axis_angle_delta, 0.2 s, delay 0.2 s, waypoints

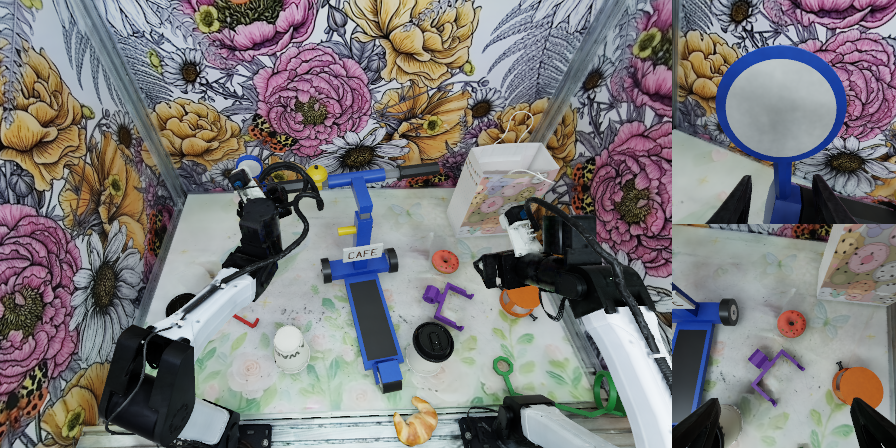R 275 -282 263, 66 12 -74, 18 -98 -1, 94. L 464 222 311, 99 16 -3, 16 -92 36, 45. Camera -109 72 860, 64 -2 -77, -3 -100 0

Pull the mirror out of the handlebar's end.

right position: -0.1 0.0 -0.1; rotation: -0.12 0.84 0.53 0.4
left position: 0.4 0.2 1.1; rotation: -0.21 -0.91 -0.35 0.8; gripper: 4.4
